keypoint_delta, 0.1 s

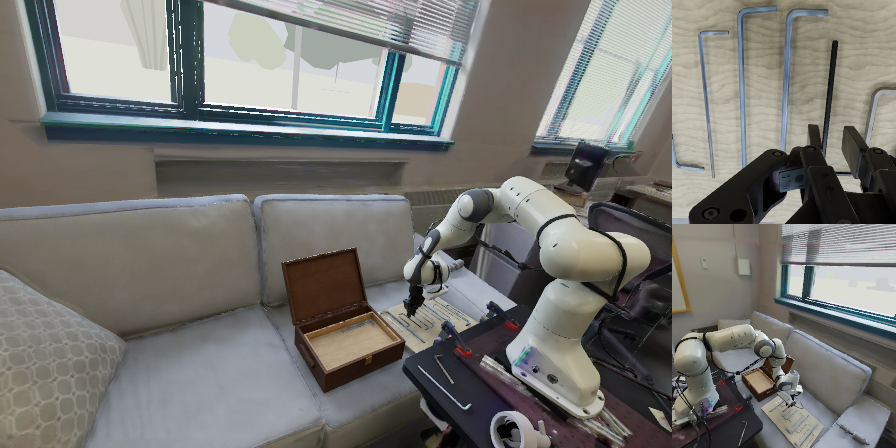R 495 945 1150, 2 100 -9, -81 -4 -58, 19. Camera 991, 7 43 90, 99 -16 0

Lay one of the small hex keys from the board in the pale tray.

R500500500502501502495500497
